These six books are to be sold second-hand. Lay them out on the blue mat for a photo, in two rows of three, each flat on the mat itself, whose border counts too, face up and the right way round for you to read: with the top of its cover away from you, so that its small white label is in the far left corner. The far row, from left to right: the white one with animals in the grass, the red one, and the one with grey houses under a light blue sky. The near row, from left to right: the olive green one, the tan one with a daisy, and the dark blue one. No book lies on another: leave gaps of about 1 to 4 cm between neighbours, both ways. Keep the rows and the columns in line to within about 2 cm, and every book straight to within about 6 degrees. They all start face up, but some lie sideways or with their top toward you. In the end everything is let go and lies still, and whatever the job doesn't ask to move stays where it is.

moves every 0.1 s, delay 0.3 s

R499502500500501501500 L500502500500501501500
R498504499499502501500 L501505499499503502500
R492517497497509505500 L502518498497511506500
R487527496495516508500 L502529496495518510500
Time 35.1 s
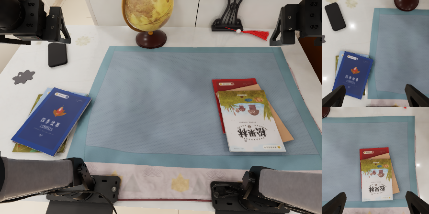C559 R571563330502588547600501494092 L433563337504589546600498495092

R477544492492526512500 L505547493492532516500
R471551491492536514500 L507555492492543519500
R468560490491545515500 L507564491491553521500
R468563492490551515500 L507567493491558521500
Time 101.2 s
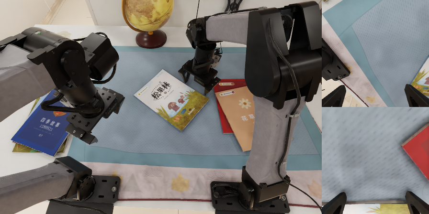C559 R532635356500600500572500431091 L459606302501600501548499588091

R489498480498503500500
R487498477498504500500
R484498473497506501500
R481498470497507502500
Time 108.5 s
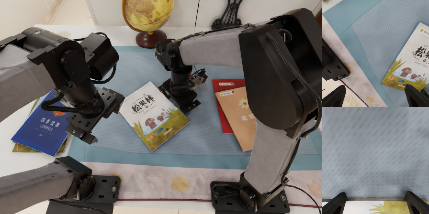C559 R511635333501600501559500419092 L459606302501600501548499588091

R485498481499507501500
R488498484498506502500
R490499485498506502500
R490498486498505502500
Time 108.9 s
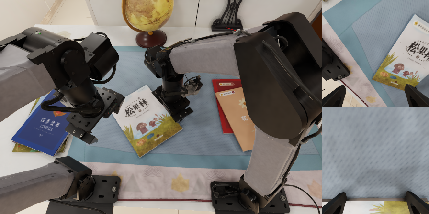C559 R506635328501600501554500416092 L459606302501600501548499588091

R490498486499504501500
R489498486499503501500
R490498487499503501500
R492498489
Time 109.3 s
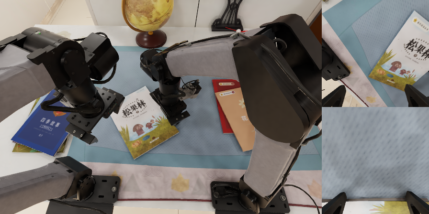C559 R503635326501600501549500413092 L459606302501600501548499588091

R494499491
R496499492
R496498493
R496499493
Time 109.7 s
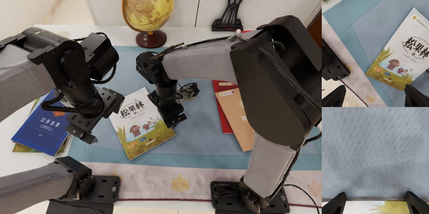C559 R502635324501600501547501412092 L459606302501600501548499588091

R496498493
R497499493
R498499495
R499499497
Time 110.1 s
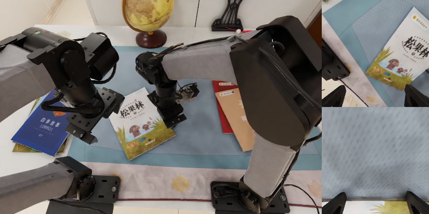C559 R501635324500600501546501411092 L459606302501600501548499588091

R500498499
hold
hold
hold
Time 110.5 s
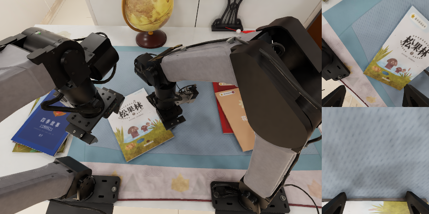C559 R501635323500600500546500411092 L459606302501600501548499588091

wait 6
R503494501 L502502499501501500500
R504489502 L504503498501502500500
R509476502 L514511492503509498500
R512464504 L523519488505514497500
